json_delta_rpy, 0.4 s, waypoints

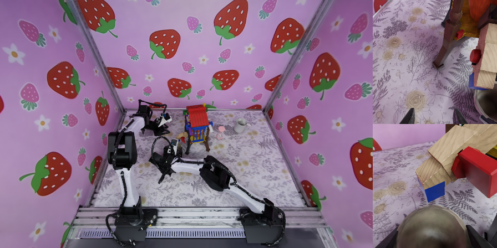R 377 127 47, 91 -24 -35, -28 -96 -7, 68. L 470 182 113, 25 -70 -67, -94 -33 -1, 41. Camera -124 55 882, 64 0 -77, 0 -100 -1

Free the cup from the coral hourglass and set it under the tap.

{"right": {"position": {"x": 17.7, "y": -3.0, "z": 0.3}, "rotation": {"roll": -0.2, "pitch": -0.7, "yaw": -0.3}, "grip": 0.66}, "left": {"rotation": {"roll": 0.0, "pitch": -0.1, "yaw": 0.0}, "grip": 0.42}}
